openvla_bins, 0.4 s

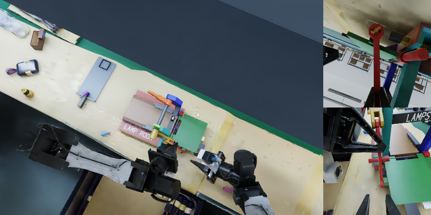R 120 182 951, -81 -27 53, 47 -83 30, 25. L 45 132 937, 51 -54 67, -86 -24 46, 8. Camera 1053, 0 -27 -96

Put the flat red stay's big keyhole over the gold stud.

120 122 135 128 126 122 70 128 128 128 128 128 128 0
